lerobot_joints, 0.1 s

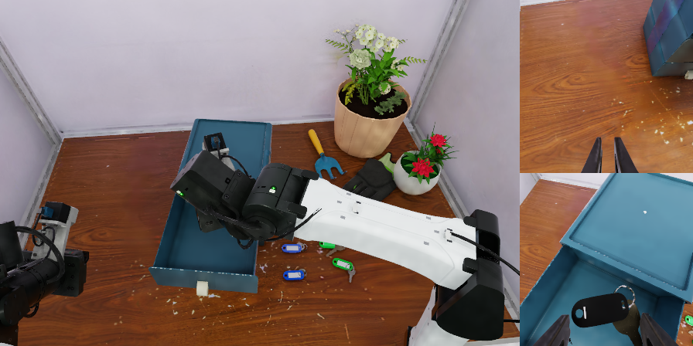R joints 66 97 99 -54 32 38, 269 43 266, 70 23 -68, 27 -96 -4, 56. L joints 12 37 47 -56 17 17, 210 304 191, 70 -14 -70, -19 -98 0, 13. Camera -115 4 776, 65 -6 -76, -9 -100 0
{"right_j1.pos": 65.9, "right_j2.pos": 96.9, "right_j3.pos": 99.0, "right_j4.pos": -53.7, "right_j5.pos": 32.3, "right_j6.pos": 38.2, "right_grip.pos": 62, "left_j1.pos": 12.3, "left_j2.pos": 37.3, "left_j3.pos": 46.8, "left_j4.pos": -56.1, "left_j5.pos": 16.5, "left_j6.pos": 16.8, "left_grip.pos": 14}

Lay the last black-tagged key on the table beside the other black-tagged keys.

{"right_j1.pos": 65.4, "right_j2.pos": 98.0, "right_j3.pos": 98.6, "right_j4.pos": -54.0, "right_j5.pos": 31.2, "right_j6.pos": 37.8, "right_grip.pos": 17, "left_j1.pos": 12.3, "left_j2.pos": 37.3, "left_j3.pos": 46.8, "left_j4.pos": -56.1, "left_j5.pos": 16.5, "left_j6.pos": 16.8, "left_grip.pos": 13}
